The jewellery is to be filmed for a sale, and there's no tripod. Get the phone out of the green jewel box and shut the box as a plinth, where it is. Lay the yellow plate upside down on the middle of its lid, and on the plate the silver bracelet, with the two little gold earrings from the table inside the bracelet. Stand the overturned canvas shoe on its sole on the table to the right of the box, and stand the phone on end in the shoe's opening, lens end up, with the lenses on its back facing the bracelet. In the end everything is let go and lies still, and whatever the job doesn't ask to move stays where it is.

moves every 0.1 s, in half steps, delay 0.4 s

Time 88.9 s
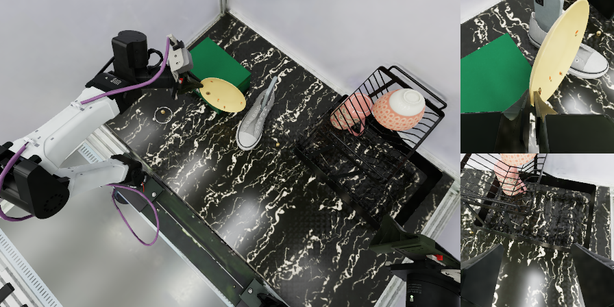C576 R587605240547534581586501450083 L482638341590535527521522405003

L499462602621494543497
L495466597619492547497
L495470588608492543497
L494476578600492540497
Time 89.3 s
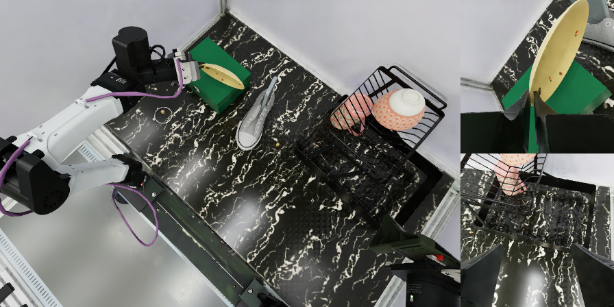C576 R587605240547534581586501450083 L483634353586530540510569428003

L495480555575492527497
L498482540556494515497
L498480525538494504497
L500482518530496498497
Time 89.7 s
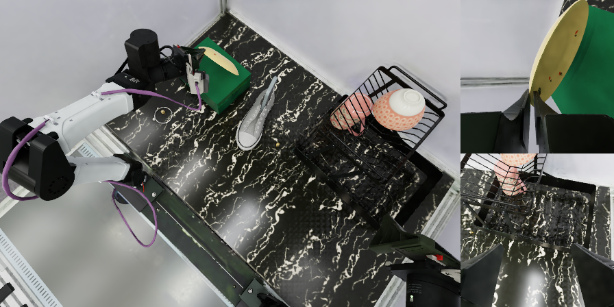C576 R587605240547534581586501450083 L483637364580529552489593465003

L500486516523496496497
L501490513520496496497
L501492513516496497497
L499492511513494497497
